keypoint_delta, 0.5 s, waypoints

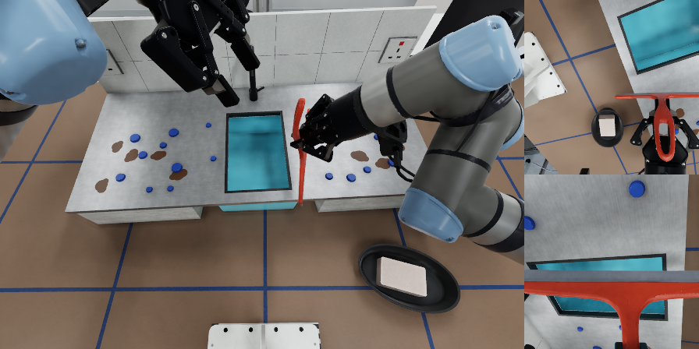R 71 409 311, -57 79 24, -14 19 -97, 19. L -27 204 245, 50 85 -17, 33 0 94, 66. Camera 700, -1 87 49, 100 1 0

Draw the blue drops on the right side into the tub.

R621524634558544443577535481 L500500500502500504498500496
